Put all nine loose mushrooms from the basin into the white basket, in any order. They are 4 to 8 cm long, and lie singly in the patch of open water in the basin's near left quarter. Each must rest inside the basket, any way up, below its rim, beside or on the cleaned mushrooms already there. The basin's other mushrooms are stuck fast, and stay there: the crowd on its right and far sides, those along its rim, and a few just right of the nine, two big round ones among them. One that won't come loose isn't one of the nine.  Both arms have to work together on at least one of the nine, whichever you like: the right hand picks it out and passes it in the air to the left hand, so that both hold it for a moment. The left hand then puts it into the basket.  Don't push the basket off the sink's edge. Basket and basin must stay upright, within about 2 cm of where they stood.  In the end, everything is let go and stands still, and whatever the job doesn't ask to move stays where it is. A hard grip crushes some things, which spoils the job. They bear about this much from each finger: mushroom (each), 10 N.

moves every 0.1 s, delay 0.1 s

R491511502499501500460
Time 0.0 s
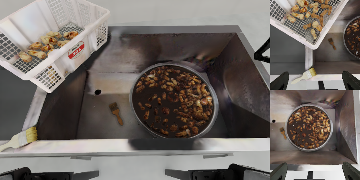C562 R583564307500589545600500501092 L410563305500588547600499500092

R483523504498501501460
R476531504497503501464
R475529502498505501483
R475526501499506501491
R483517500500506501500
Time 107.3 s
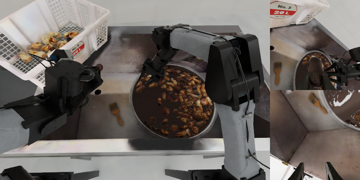C562 R510639333451584476583536457038 L466601325517548586576438519021

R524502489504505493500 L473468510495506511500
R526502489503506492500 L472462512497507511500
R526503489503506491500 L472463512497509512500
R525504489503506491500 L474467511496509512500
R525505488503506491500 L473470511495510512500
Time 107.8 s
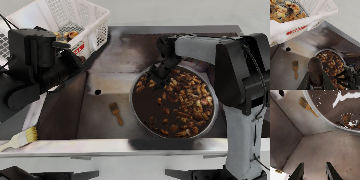C562 R518645328458588479583529453038 L452592328511562578586455523021

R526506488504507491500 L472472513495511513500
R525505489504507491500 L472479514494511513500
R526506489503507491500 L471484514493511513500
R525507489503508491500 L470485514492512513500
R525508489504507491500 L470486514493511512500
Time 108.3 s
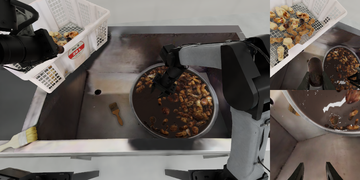C562 R525652322465592482583521448038 L436583331506572569594473521021

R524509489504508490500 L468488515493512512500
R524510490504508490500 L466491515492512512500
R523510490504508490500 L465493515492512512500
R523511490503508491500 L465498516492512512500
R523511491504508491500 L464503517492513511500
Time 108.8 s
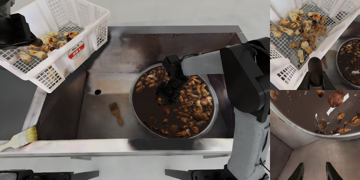C562 R532660316474596485580513442038 L421578336500582557599490514021

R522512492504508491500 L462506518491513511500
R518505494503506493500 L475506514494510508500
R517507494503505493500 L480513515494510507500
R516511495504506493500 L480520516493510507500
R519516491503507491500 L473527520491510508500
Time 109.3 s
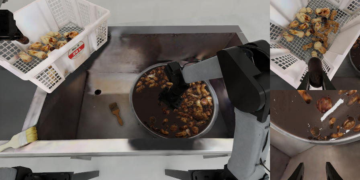C562 R537667314481598490577509437038 L408581341496587548600502503021

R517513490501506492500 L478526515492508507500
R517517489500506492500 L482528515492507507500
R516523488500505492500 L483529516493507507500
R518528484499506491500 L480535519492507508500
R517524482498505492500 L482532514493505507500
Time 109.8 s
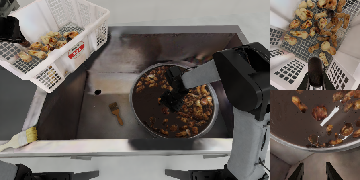C562 R541673314486599496573507433038 L401592347495592539599509492021

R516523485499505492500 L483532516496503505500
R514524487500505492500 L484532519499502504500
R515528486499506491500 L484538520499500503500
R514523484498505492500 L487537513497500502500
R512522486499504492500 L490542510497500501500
